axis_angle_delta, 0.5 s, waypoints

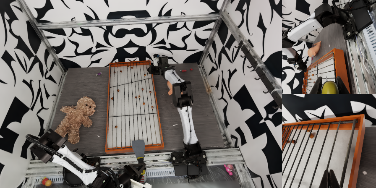R 644 -126 81, 60 57 -56, 30 -81 -50, 0. L -56 -38 166, 53 -78 -32, -49 3 -87, 20. Camera -187 -31 980, 56 -2 -83, -6 -100 -1

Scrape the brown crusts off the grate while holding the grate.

right position: -0.6 -0.4 -2.3; rotation: -0.32 0.92 -0.25 3.9; gripper: 0.0
left position: -0.4 -0.6 0.4; rotation: -0.59 0.71 0.39 1.4; gripper: 0.0
